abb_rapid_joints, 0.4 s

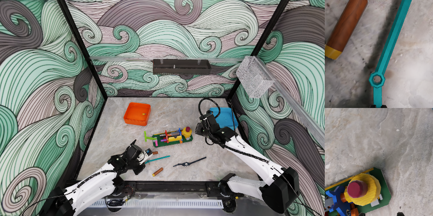R joints 31 69 55 -37 16 39, 302 -180 185, 67 7 -74, -16 -96 -23, 31. L joints -38 45 17 -36 8 12, 130 169 32, 26 -39 -88, -81 -59 2, 7. Camera -135 54 887, 65 0 -76, 1 -100 1
T_ROB_R: MoveAbsJ [30.6,69.3,55.2,-37.5,15.7,38.9], vmax, fine, tool0;
T_ROB_R: g_MoveTo 30.8;
T_ROB_L: MoveAbsJ [-38.1,45.4,17.3,-35.7,8.4,12.4], vmax, fine, tool0;
T_ROB_L: g_MoveTo 7.0;

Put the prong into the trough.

T_ROB_R: MoveAbsJ [29.5,72.6,59.8,-54.7,10.6,58.7], vmax, fine, tool0;
T_ROB_R: g_MoveTo 31.5;
T_ROB_L: MoveAbsJ [-38.0,45.2,18.5,-35.3,8.5,13.0], vmax, fine, tool0;
T_ROB_L: g_MoveTo 0.0;
